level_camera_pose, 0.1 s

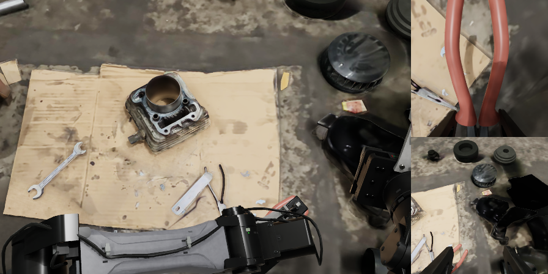R 256 520 199, 18 67 72, 97 0 -24, 61. L 98 788 130, 20 96 21, 62 4 -78, 50. Camera 868, 0 91 41, 100 0 0
R564630300518567572597500476061 L524697283520596521562504422050

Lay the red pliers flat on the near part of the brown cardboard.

R564630300517567572597500476060 L516697285522596518561501421008
